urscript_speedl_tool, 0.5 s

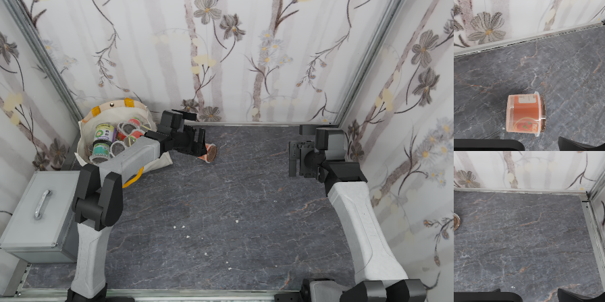R 246 665 465, -2 67 75, 100 -1 4, 74. L -100 797 637, 50 64 58, 85 -25 -47, 74. Camera 895, 1 78 62, 100 -2 0

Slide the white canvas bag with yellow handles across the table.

speedl(in_tool([0.000, 0.000, 0.000, 0.00, 0.00, 0.00]), a=5) # right
rq_move(1) # right
speedl(in_tool([0.034, -0.102, -0.139, 0.03, -0.26, 0.07]), a=5) # left
rq_move(0) # left
